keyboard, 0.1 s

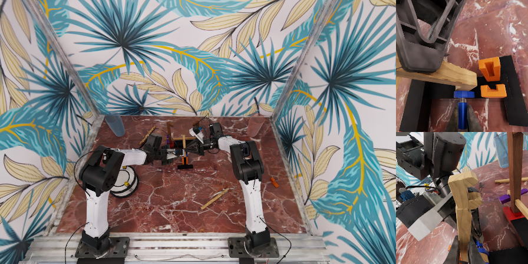R -46 811 539, -97 17 -15, -8 36 93, 11. L -90 876 536, 72 61 32, 7 40 -91, 10. Camera 911, 2 78 63, 100 -2 0

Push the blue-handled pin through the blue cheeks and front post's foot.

R> x11 L> d1 x10
